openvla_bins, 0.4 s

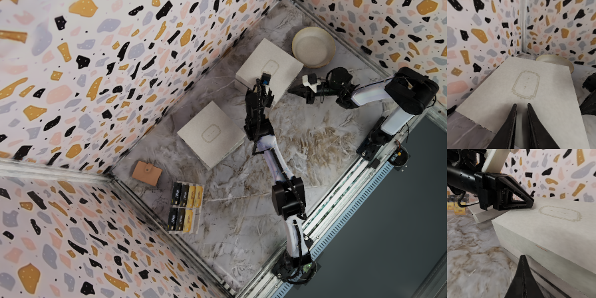R 273 -235 1119, -98 2 20, 2 -98 21, 0. L 155 -260 1076, 26 -85 47, 96 27 -4, 17. Camera 1164, 0 -16 -99

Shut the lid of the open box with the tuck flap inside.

122 127 129 133 132 142 0 128 128 128 127 128 129 44
